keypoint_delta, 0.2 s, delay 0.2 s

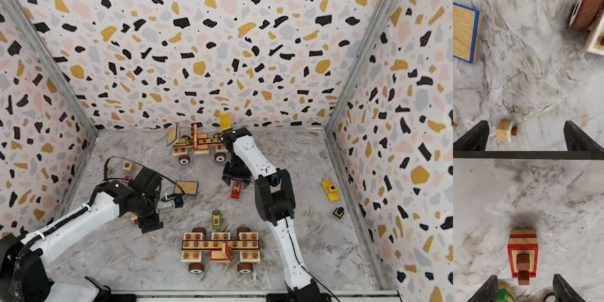R 16 849 523, -3 99 -14, 97 0 -25, 59. L -257 795 372, 13 97 22, 24 18 -95, 77. Camera 907, -2 77 63, 100 3 0

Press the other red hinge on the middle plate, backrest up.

R498524498496500503505500503 L500500500501501496499499504
